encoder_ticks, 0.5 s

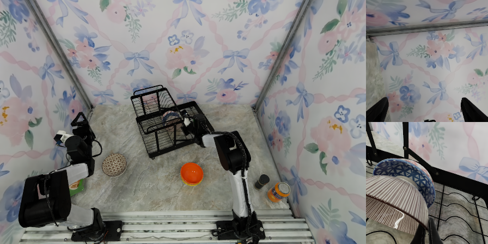R joints 20 129 78 29 -14 -16, 552 -58 81, 76 54 -37, 62 -76 17, 5. L joints 13 84 30 59 -5 -84, 413 412 247, 95 30 9, -6 -12 99, 93. Camera -125 -42 895, 64 -2 -77, -1 -100 2
2276,3518,2930,2383,1890,1863,5,2193,3002,2392,2724,1991,1097,93

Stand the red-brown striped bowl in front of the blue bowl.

2280,3489,2977,2183,1904,1860,0,2193,3002,2392,2724,1991,1097,93
